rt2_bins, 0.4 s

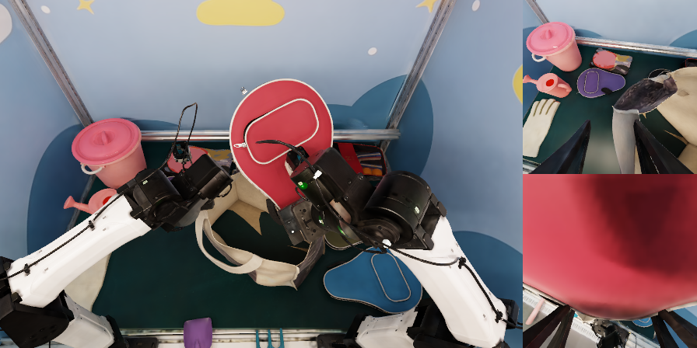R 192 -150 396, 60 20 -78, 47 -88 13, 95. L 297 106 316, 73 14 -67, 17 -99 -2, 59. Camera -120 -51 879, 63 -2 -77, -2 -100 1

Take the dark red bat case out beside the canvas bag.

0 118 142 131 134 127 137 98 126 173 137 128 127 139 97
